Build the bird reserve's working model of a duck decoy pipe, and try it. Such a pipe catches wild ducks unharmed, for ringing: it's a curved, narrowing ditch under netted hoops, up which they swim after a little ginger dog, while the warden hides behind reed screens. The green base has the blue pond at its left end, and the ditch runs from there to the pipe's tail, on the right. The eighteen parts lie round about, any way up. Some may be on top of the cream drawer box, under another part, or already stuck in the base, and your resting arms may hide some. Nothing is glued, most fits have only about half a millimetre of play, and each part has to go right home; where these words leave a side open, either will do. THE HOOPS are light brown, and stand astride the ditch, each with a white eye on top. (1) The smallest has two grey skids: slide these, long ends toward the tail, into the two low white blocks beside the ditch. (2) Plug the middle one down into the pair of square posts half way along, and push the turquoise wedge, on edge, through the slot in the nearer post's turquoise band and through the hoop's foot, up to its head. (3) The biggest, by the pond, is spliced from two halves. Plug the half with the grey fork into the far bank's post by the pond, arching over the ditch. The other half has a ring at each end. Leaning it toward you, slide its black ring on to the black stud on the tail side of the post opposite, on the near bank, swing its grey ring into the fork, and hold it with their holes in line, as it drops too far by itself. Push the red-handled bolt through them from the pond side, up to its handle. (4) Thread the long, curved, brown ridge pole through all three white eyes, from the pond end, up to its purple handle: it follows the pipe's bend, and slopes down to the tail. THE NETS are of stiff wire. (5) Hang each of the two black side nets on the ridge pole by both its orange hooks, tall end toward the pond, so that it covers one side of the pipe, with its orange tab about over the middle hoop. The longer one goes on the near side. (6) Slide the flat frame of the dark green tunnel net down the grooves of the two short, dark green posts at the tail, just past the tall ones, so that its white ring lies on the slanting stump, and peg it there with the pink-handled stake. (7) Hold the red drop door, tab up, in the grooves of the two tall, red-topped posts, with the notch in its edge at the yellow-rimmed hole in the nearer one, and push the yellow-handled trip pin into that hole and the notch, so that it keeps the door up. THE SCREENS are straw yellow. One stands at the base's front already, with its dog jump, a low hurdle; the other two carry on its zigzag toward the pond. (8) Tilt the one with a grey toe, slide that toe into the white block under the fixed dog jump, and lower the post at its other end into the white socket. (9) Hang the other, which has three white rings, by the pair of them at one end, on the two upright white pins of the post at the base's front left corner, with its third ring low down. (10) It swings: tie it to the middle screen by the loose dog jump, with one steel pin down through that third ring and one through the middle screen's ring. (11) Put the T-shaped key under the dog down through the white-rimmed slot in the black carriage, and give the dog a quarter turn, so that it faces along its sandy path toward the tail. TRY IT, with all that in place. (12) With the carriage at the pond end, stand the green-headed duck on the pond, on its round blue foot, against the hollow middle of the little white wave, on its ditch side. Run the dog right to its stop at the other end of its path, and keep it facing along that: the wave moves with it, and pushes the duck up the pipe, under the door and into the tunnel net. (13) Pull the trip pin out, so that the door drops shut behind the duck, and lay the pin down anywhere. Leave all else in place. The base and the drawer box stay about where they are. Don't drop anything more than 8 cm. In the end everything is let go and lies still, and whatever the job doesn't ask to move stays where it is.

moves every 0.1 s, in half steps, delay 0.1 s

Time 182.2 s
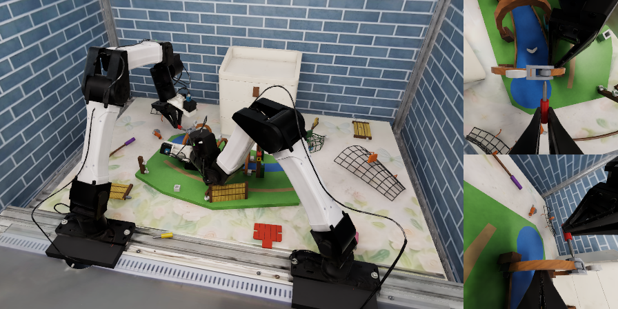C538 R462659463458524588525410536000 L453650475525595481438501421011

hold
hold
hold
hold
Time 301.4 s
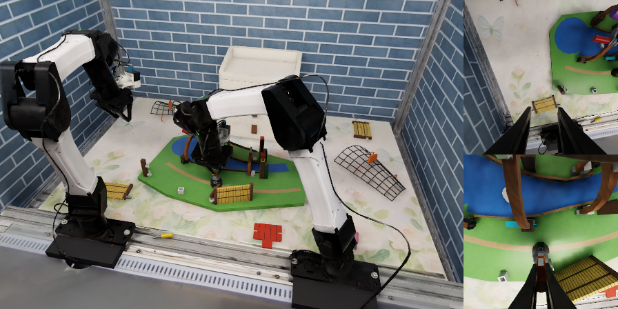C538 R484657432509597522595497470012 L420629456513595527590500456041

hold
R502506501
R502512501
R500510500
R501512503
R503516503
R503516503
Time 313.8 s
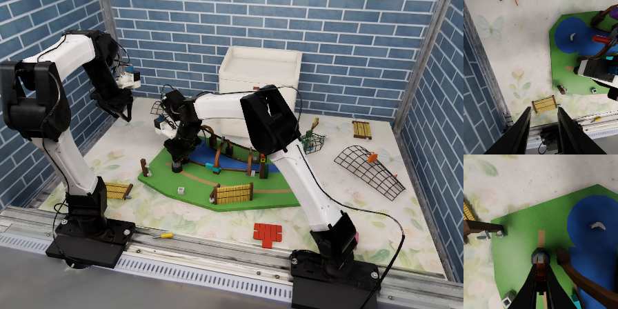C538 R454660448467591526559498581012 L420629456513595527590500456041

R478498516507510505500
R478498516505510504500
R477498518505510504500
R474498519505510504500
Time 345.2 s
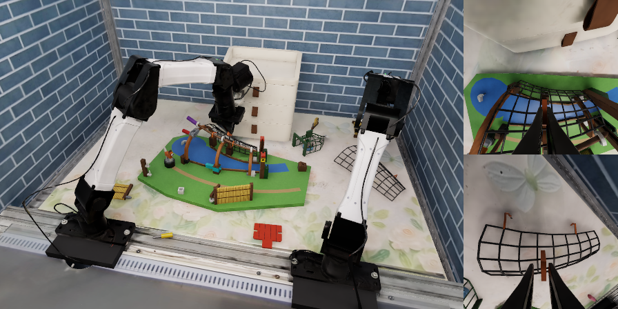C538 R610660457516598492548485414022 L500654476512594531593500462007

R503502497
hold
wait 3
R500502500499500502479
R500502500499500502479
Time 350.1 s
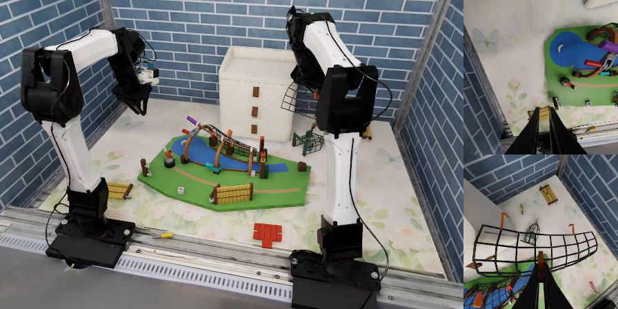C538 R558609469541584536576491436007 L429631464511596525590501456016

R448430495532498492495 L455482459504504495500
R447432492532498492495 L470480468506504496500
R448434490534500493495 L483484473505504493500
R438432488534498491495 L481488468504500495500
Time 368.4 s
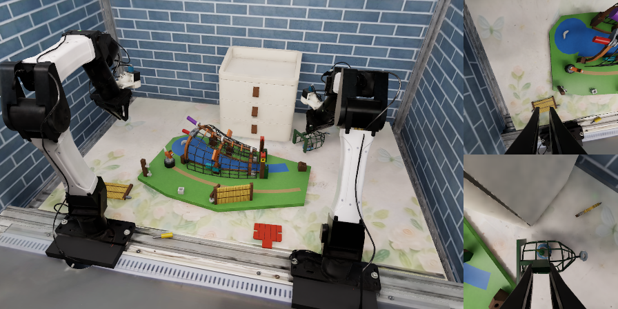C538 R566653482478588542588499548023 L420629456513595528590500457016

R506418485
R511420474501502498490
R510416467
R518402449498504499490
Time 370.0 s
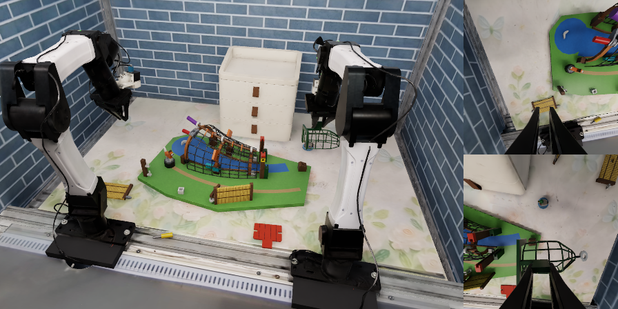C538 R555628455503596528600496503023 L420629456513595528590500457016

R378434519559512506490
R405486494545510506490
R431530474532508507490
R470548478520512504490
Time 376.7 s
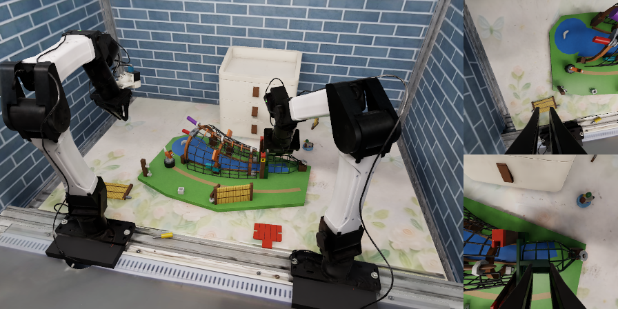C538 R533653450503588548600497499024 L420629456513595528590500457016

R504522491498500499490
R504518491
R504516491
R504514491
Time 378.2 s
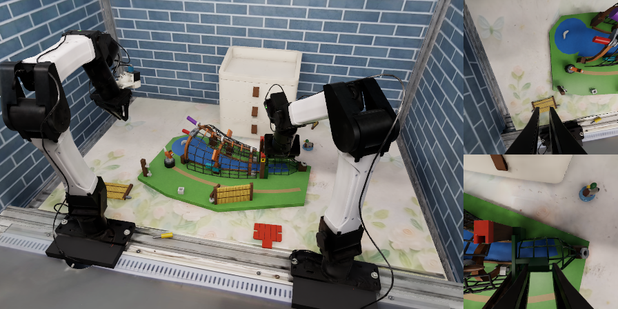C538 R533657448504589546600496499033 L420629456513595528590500457016

R499478493
R500462485498502499500
R515450471494500498500
R530436467495502496500
R554446467493504495500
R572464466488506493500
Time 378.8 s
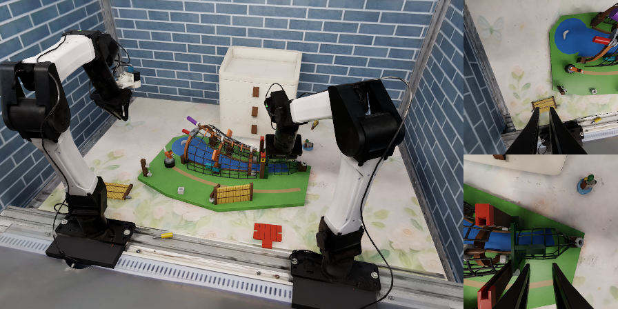C538 R535653443506591542600494499033 L420629456513595528590500457016

R580484467484506491500
R577498459482504492500
R572502455479502493500
R575506448478502495500
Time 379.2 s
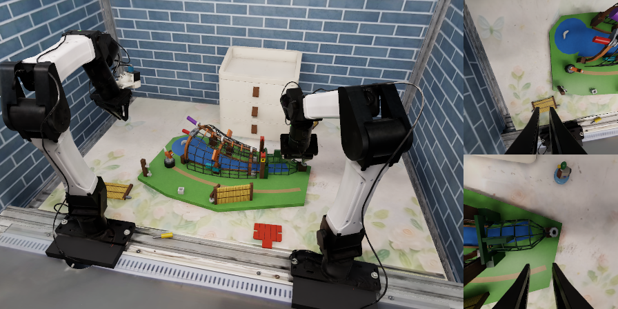C538 R547653439512593534599490494033 L420629456513595528590500457016

R551504457482500497500
R548508449481500498500
R548508445480500500500
R559510434476502500500
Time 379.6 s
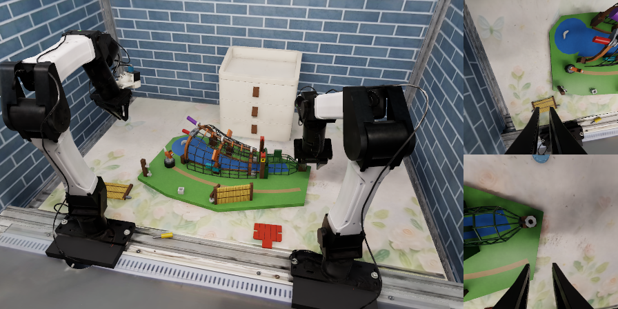C538 R557655432516596522599486491033 L420629456513595528590500457016

R547504446482502501500
R541504441479500504500
R539504434478500506500
R547506422473502506500
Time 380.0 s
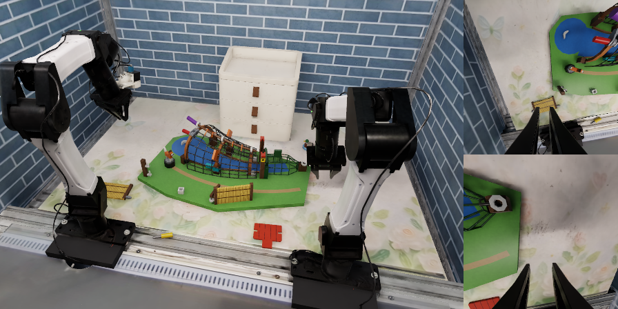C538 R566657425516598511598485489033 L420629456513595528590500457016

R535504434480502506500
R526502431479500508500
R524502423477502512500
R530502411472504514500
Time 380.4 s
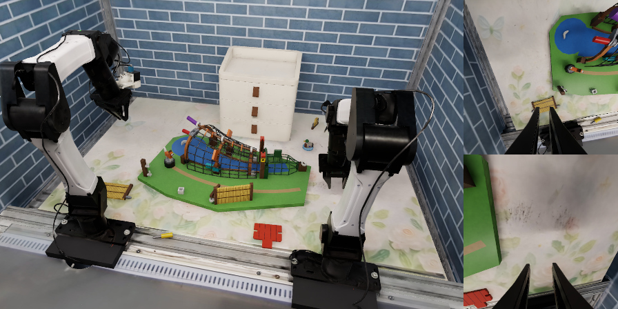C538 R572659417515599502598485486033 L420629456513595528590500457016

R520500428477502512500
R511498424478502515500
R506498415477502518500
R506498405475506522500
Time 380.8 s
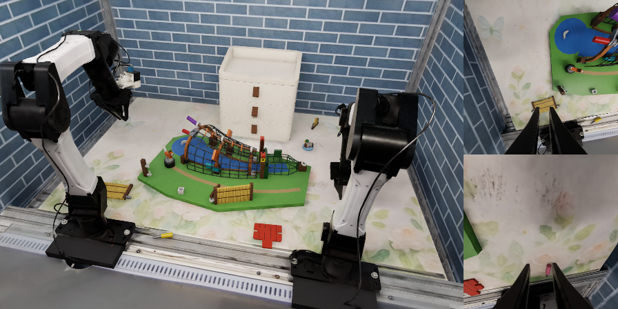C538 R578660406510599489598488482033 L420629456513595528590500457016

R502494420479504519500
R496498433484502517500
R493502440488504517500
R494504443490506518500
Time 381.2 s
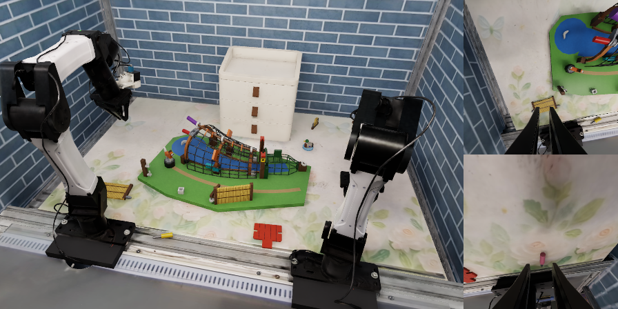C538 R580661396504598480597492478033 L420629456513595528590500457016

R494502449491506516500
R493500462494504513500
R488502468495502511500
R483502473497500512500
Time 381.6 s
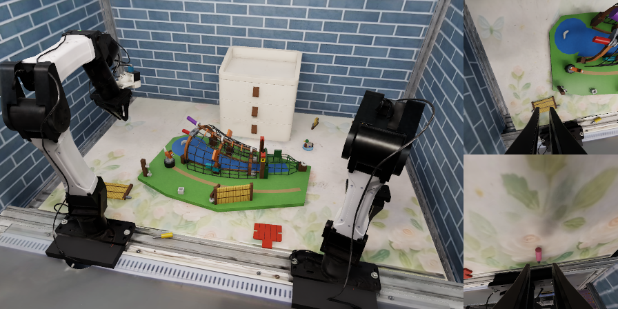C538 R582662391499597476596494473033 L420629456513595528590500457016

R483504475497500512500
R485504478498500510500
R487504479499502508500
R487502484499502508500
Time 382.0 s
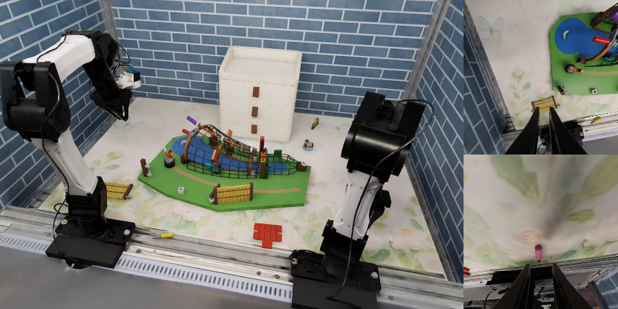C538 R581664388497596474596496473033 L420629456513595528590500457016

R490500489499500506500
R490496493501500507500
R490496493501500507500
R490496493501500507500
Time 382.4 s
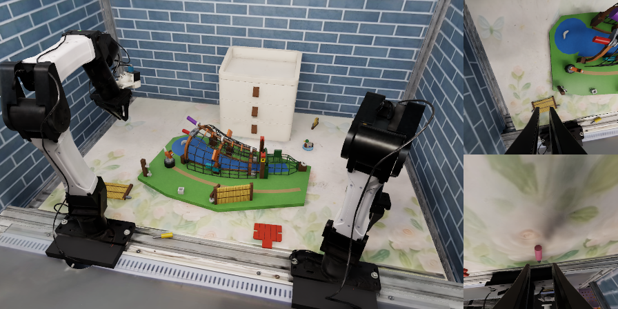C538 R580665387496596474596496472033 L420629456513595528590500457016

R490494493499500506500
R490494493
R492494492
R494496493
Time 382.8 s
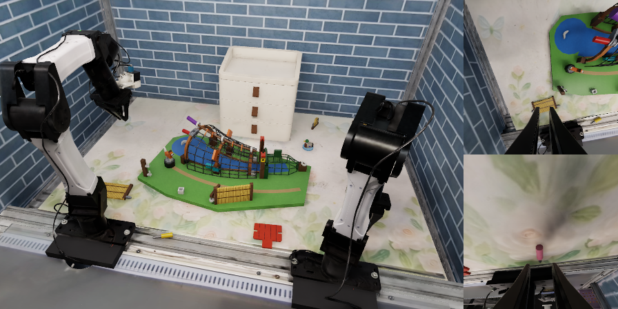C538 R580664387495596474596498472033 L420629456513595528590500457016

R496498494
hold
hold
hold
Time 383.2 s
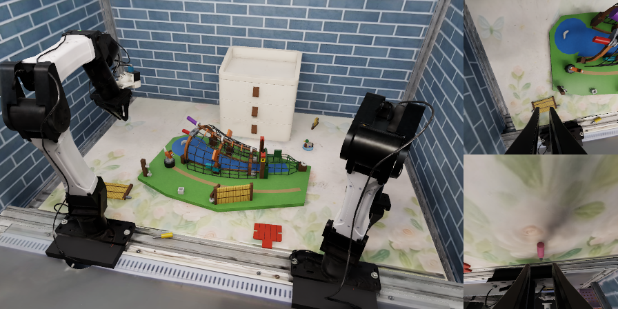C538 R579664386493596474596499472033 L420629456513595528590500457016

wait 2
R503514503503500499500
R505526504503498497500
R506524507
R508526508504498495500
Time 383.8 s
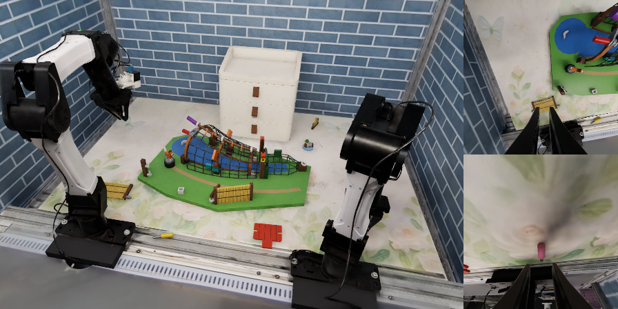C538 R578666385493596473596499473033 L420629456513595528590500457016

R508526508
R505528504
R507522505
R507518505
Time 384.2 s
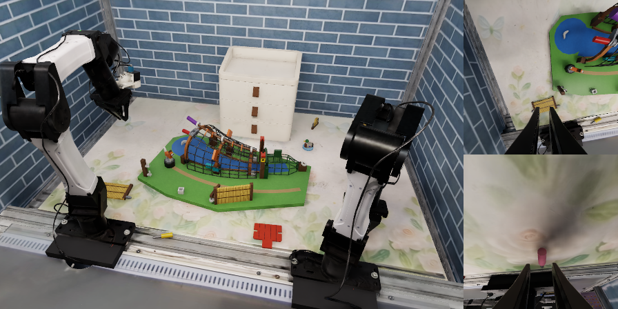C538 R578669385494596474596499473033 L420629456513595528590500457016

R506518502500500500500
R501520498
R500520496497500501500
R501518498
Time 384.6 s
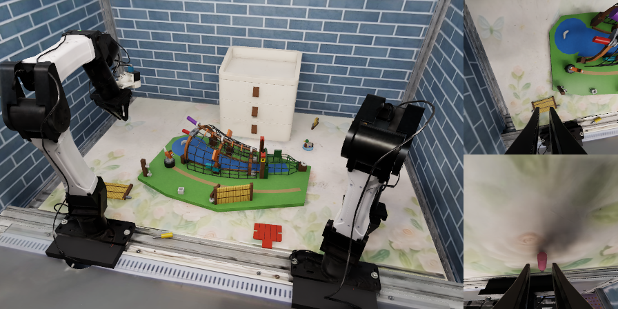C538 R578671384493596474596499473033 L420629456513595528590500457016

R504512502
R505510504
R505508504
R505508504
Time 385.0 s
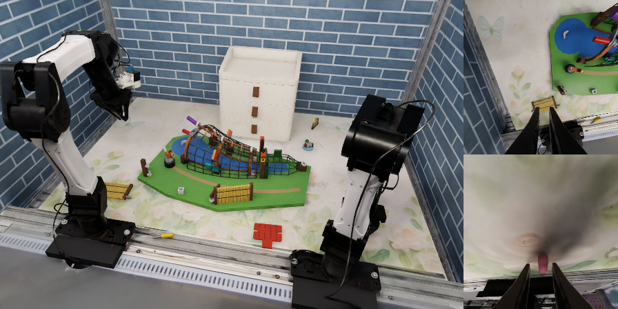C538 R578672384493596473596499473033 L420629456513595528590500457016

R505506504
R505506504
R504502502
hold
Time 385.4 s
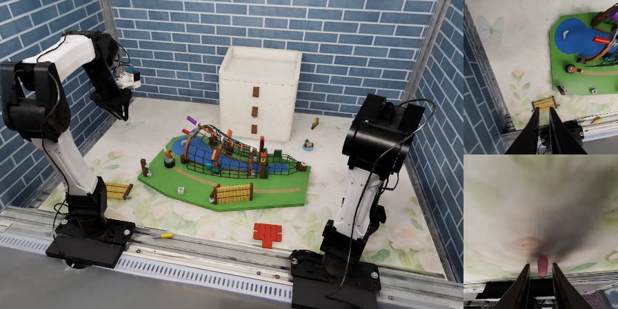C538 R578673384493596473596499473033 L420629456513595528590500457016

hold
hold
R502500501500500500468
R502500501500500500468
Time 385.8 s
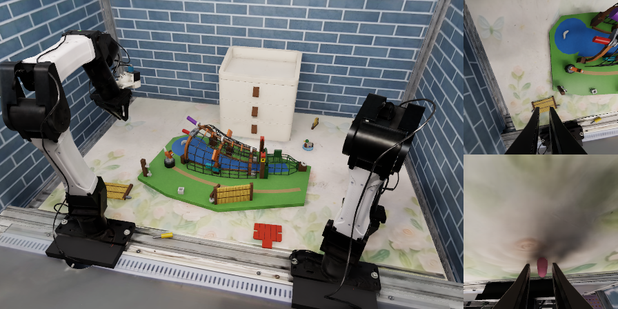C538 R578673384493596474596499473014 L420629456513595528590500457016

R502500501500500500487
R500500500500500500489
R500500500500500500489
R500500500498500499489
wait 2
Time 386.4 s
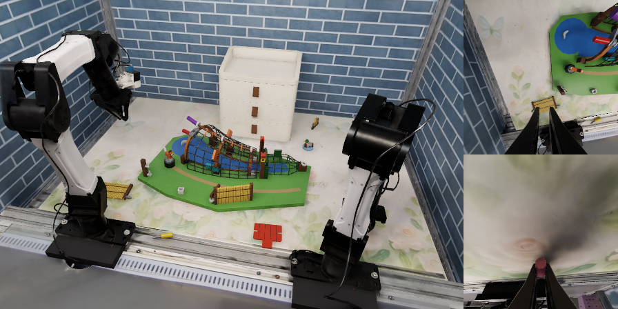C538 R578673384493596474596499473012 L420629456513595528590500457016

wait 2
R493480491497500503490
R488460482491500505490
R520446524504508480490
R559438571521514450490
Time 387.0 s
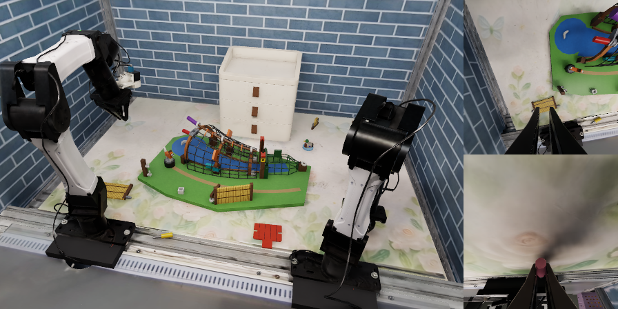C538 R578670383492596471596499472012 L420629456513595528590500457016

R571450618537518429490
R571466644548522420490
R552470658561528424490
R542466671573534427490
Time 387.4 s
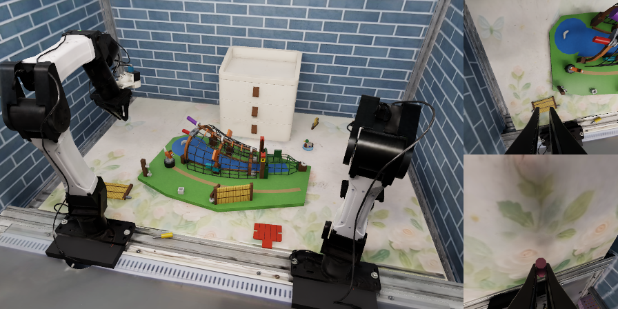C538 R584666400524596488591474468012 L420629456513595528590500457016

R524450676586538437490
R508438678595538447490
R488422674605538458490
R471410668610538467490
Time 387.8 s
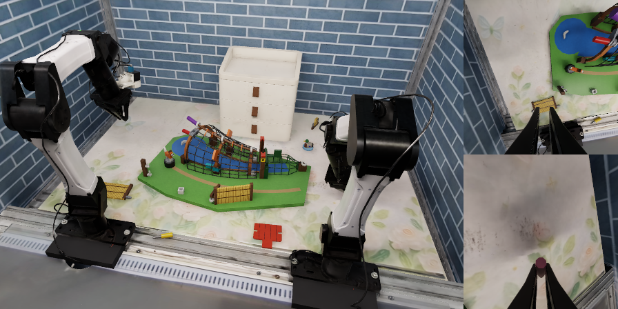C538 R582663423548586517579466449012 L420629456513595528590500457016

R452400656615538482490
R439392646619538493490
R422388630621536507490
R410388618622532516490
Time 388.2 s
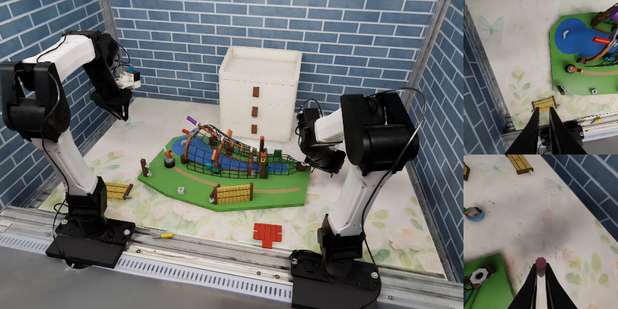C538 R570655442556567548572489431012 L420629456513595528590500457016

R425434583593524516490
R446480555566518513490
R475514526539514506490
R490532509522510501490
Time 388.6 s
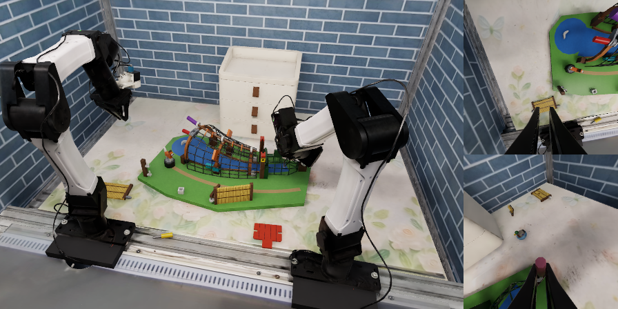C538 R558653451556554563568514428012 L420629456513595528590500457016

R498512506517508501490
R500490511519508502490
R500482511516506503490
R499484506514506502490
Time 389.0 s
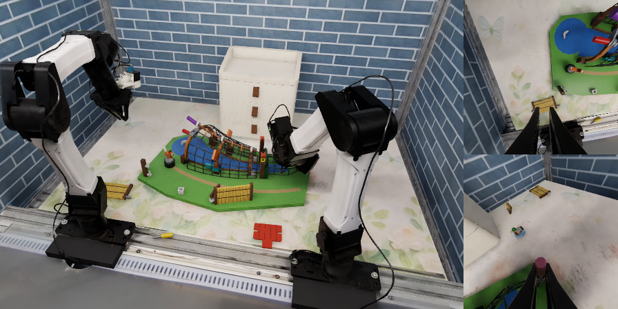C538 R558657451557553563567515427012 L420629456513595528590500457016

R499484506513506501490
R500484504513506499490
R502486505511504500490
R503490503507504499490
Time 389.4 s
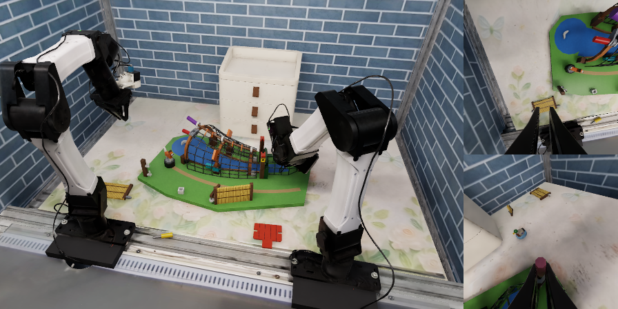C538 R558656451557551564566518427012 L420629456513595528590500457016

R502496501
hold
hold
hold
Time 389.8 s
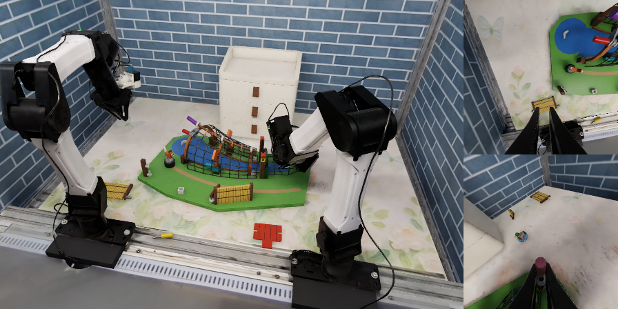C538 R558654452559549565565520427012 L420629456513595528590500457016

hold
R498508499499498502490
R496512498498500504490
R496514498
R494514498
R494512498
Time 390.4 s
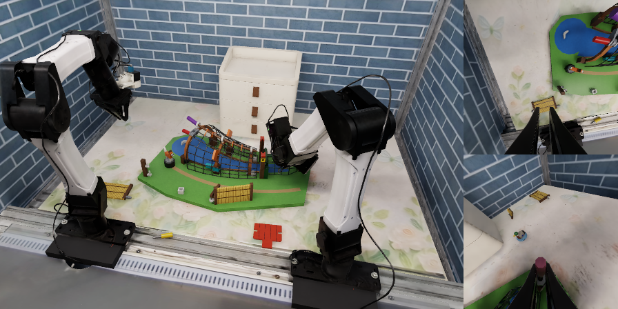C538 R558656452559549564564520426012 L420629456513595528590500457016

R494512498497498503490
R496510498
R496506500
R496506500
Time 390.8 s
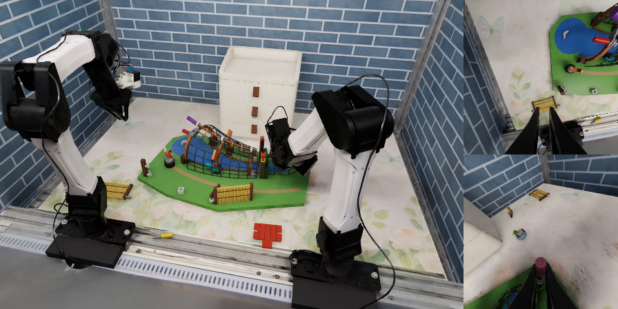C538 R558657451559550564564520426012 L420629456513595528590500457016

R496504500
R496504500
R497504501
R497504501
R497504501
R497504501
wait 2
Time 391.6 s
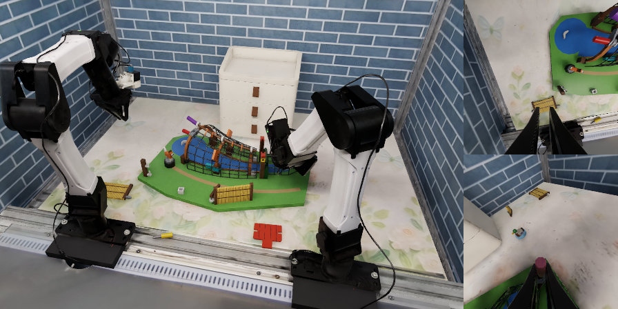C538 R557658451558551564565519426012 L420629456513595528590500457016

hold
hold
hold
hold
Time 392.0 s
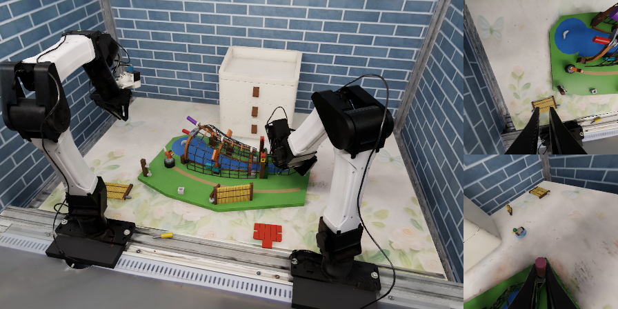C538 R557658451557551564565519426012 L420629456513595528590500457016

R499502502
R496508500
R496510500
R496512500
R494514499
R496512498
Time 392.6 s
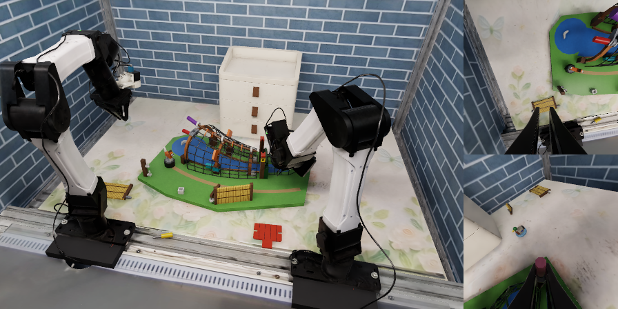C538 R556659452557551564565520427012 L420629456513595528590500457016

R494516498
R494514498
R497512497
R495512496
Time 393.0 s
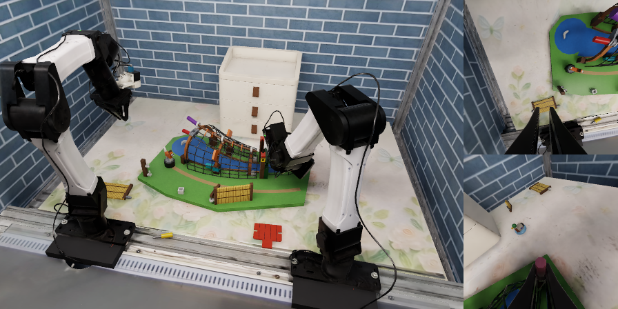C538 R555662452557552564565519427012 L420629456513595528590500457016

R496512494498500499490
R496514494
R496514494
R496514494
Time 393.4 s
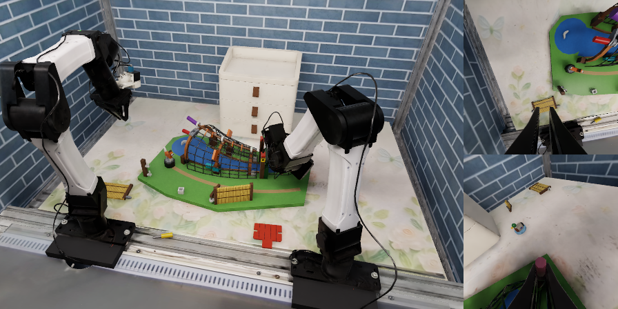C538 R555662452558551564565520426012 L420629456513595528590500457016

R496514494
R496514494
R496512494
R496512494
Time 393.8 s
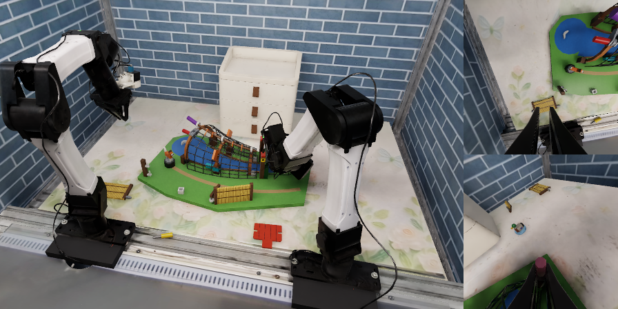C538 R555662452558550564564520426012 L420629456513595528590500457016

R496512494
R496512494
R499512493
R499510493496498500514
R499510493496498500509
R499510493496498500507
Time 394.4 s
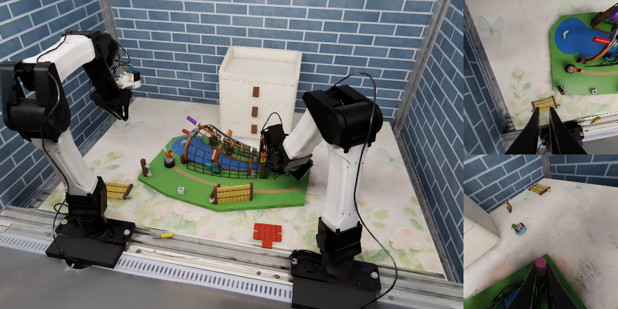C538 R556662452559550564564520426018 L420629456513595528590500457016

R495510496495496502500
R496510494494496499500
R496510494494496499500
R494502484494500499500
R490494472494502498500
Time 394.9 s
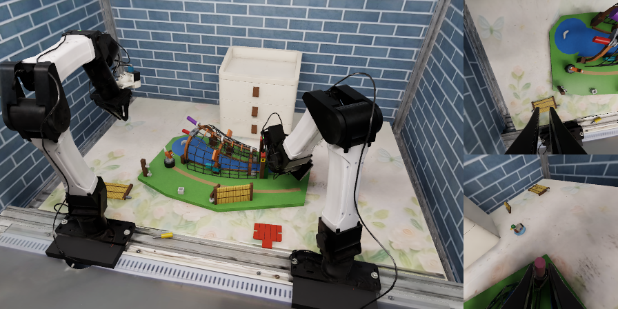C538 R556662452559550564563521425021 L420629456513595528590500457016

R480486465494502498540
R472476464494498498540
R471474470497496501540
R473472477497496501533
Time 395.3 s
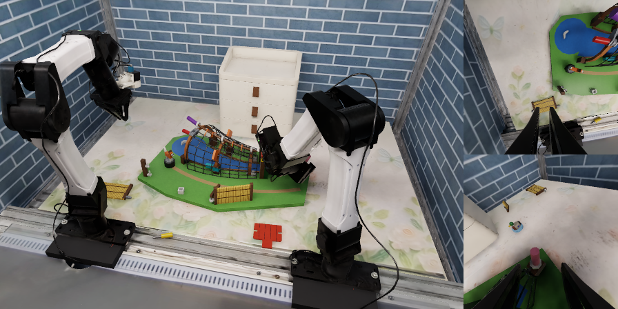C538 R553661446560550562564518425068 L420629456513595528590500457016

R480470480499498502524
R481466483499498502509
R484460487498496504500
R488456486497496501500
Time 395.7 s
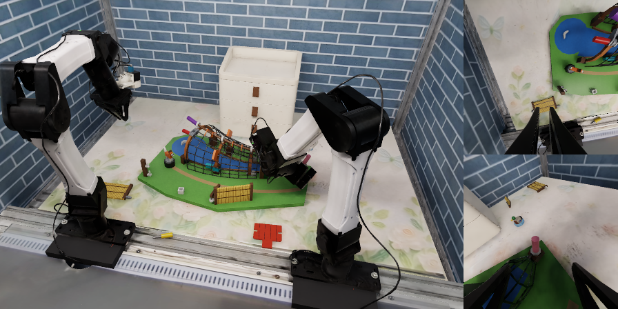C538 R549660442557554562566515426091 L420629456513595528590500457016

R497448481494496499500
R502436479491494496500
R500424470477484499500
R497416462463474499500
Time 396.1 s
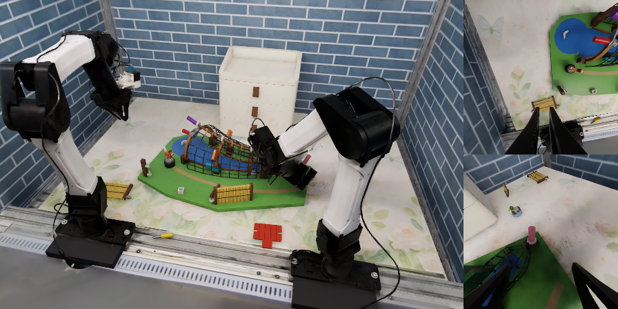C538 R548658438554561559569508428091 L420629456513595528590500457016

R479422458451462503500
R466438453443454506500
R454462436433448508500
R449476421429446513500
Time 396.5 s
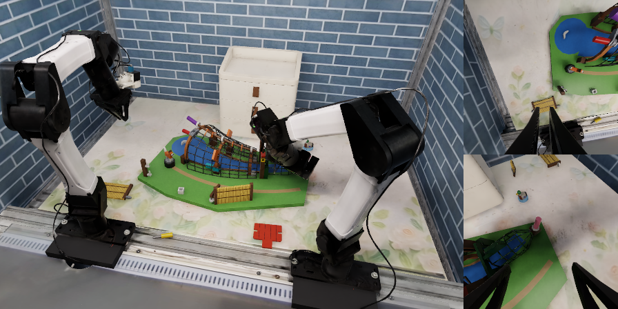C538 R542650430537580547583494445091 L420629456513595528590500457016

R442476403430446520500
R437472390434448526500
R433476384445454531500
R432478385453462532500
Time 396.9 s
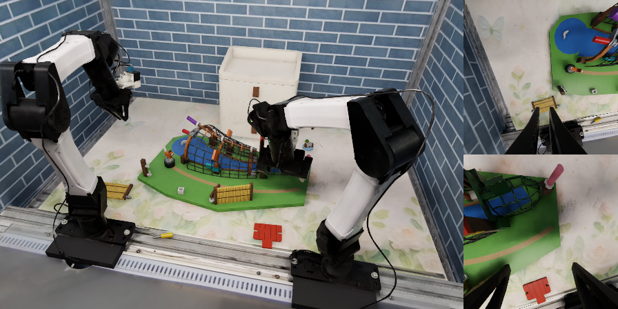C538 R533650417519595524594489469091 L420629456513595528590500457016

R432500396467470531500
R432522410477476529500
R451552427485482520500
R467570444493488512500
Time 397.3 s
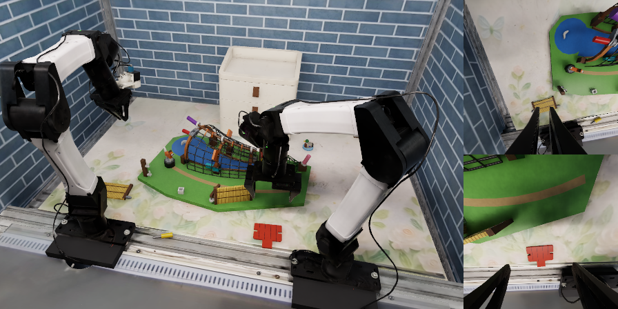C538 R522655396503600499599497490091 L420629456513595528590500457016

R483560473501498507500
R494548493506502502500
R494522515512504503500
R494504524514504504500
